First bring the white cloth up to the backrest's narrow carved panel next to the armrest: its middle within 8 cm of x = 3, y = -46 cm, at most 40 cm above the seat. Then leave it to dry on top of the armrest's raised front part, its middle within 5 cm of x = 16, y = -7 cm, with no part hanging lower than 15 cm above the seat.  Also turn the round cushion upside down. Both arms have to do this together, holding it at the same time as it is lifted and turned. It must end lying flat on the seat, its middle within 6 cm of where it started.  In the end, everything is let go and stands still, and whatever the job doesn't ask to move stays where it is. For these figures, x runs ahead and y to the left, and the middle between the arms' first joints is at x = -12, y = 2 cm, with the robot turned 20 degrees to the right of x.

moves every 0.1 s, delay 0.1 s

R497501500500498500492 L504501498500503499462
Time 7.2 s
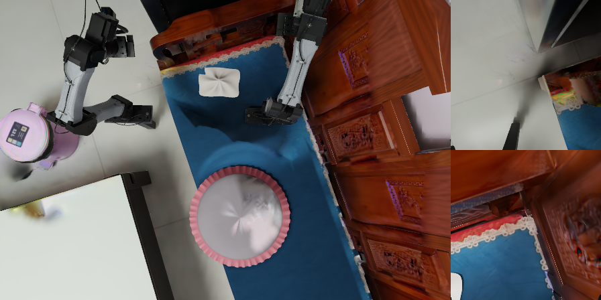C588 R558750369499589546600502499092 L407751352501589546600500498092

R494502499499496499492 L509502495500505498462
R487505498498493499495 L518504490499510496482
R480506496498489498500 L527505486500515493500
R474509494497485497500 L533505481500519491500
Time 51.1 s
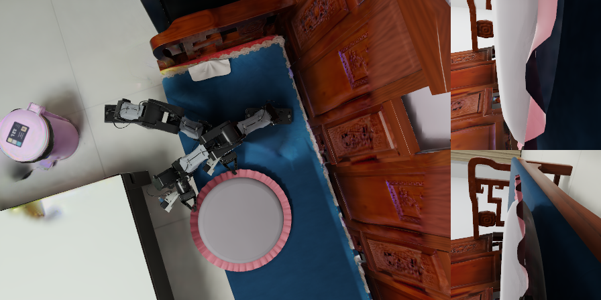C588 R466808197541518410481598511000 L510812235545519413482598512001

R500522504507503489500 L496515505504503495500
R500523504508503490500 L497516505504503495500
R500524504508503489500 L497516505505503495500
R500523504508503490500 L497516505504503495500
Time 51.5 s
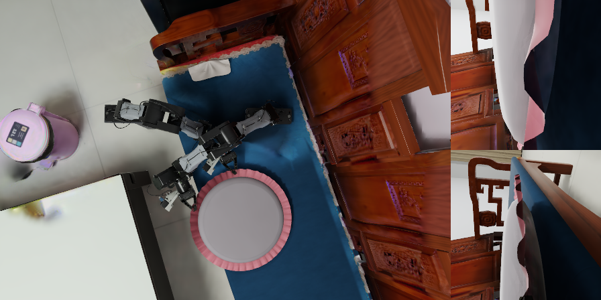C588 R466810198541517410483598511000 L510813236544519412484598513001

R500524504508503490500 L497517505504502495500
R500524504508503490500 L497518505504502496500
R500523503508503491500 L496518505504502496500
R500521502508503491500 L496517504504502497500
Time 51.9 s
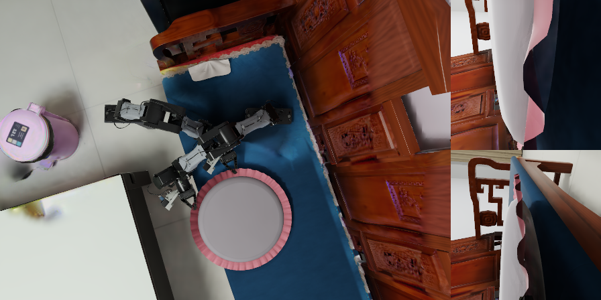C588 R466812199541516410484598511000 L510813236544519412487598514001

R500520502508503492500 L496516504504502497500
R499519502508503492500 L496516504504502498500
R499518501508503492500 L496515503503502498500
R499518501508504492500 L496515503503502498500
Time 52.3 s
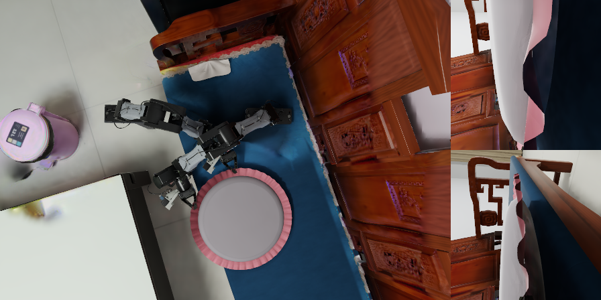C588 R466812199541516410485598511000 L510814237544519412488598515001

R499516501508504493500 L496515502503502499500
R499512501507503493500 L496513502
R499510501506503494500 L496512502
R498508500506503495500 L496512501
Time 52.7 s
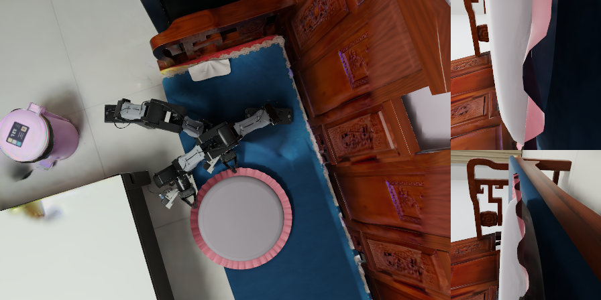C588 R466814200541516410488599512000 L510814237544519412491598516001

R499507500505503496500 L496512501
R499506500505503496500 L496512501
R499505500505502497500 L496512502
R499505500504502497500 L496512502501500503500
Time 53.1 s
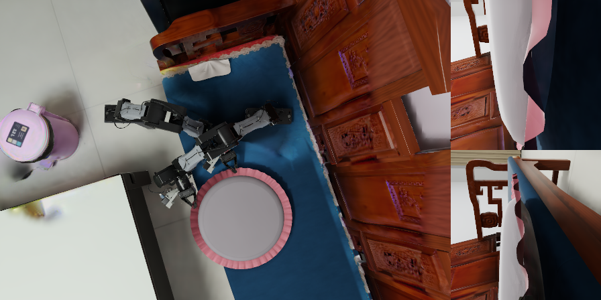C588 R466815200541517410490599513000 L510814237544519412493598517001

R499504500503502498500 L496512501501500503500
R499503500503502498500 L497511501501500503500
R499503500503501499500 L498511502501500503500
R500503500 L498511502501500503500
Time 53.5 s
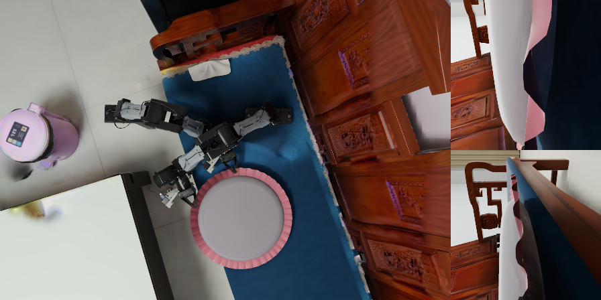C588 R466816200541517410491598515001 L510814237544519412493598517001

R499502500 L498511502500500503500
L497512502500500504500
L497512502500500504500
R499501499500500500540 L497512502500500504540
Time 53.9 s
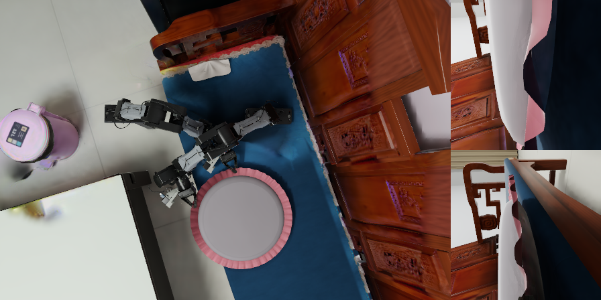C588 R466816200540518410492598516001 L510814237544518412494598518001

R499500499500500500540 L497512501500500504540
R501493498494497504537 L501500500499500500537
R505482498488494507515 L503497500499499500515
R506484499487493509508 L503497501499499500507
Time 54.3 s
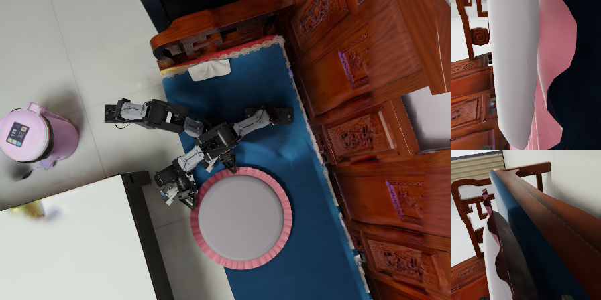C588 R464820200537526411503596529049 L508818237543521412490598518050

R506488500488493510500 L503499502
R507488500489493508500 L503499501
R506487500490494507500 L503499501
R502488498491496505500 L502499504
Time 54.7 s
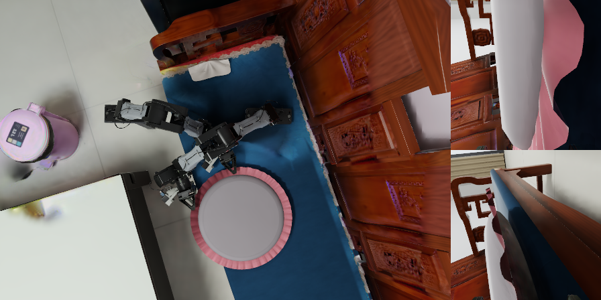C588 R464820200536525410497597526054 L508818237542521412491598518052

R498491498493499503500 L502499506
R489491496497503501500 L500498511
R484492495500507497500 L498497517
R478482494499511498500 L498494523
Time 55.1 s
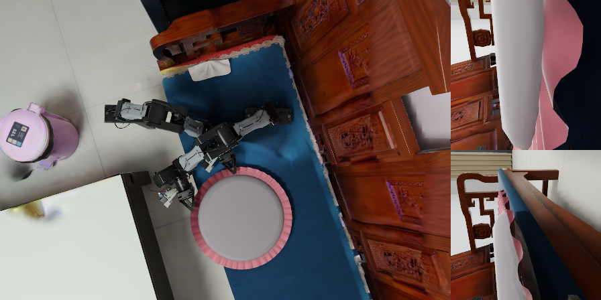C588 R462817199535521409489598519054 L508818238542520411491598518052

R475474495500514497500 L498493528
R481477498502512494500 L501492524500496500500
R483463500500510497500 L503490523501496499500
R484447500497509503500 L504487524501496498500
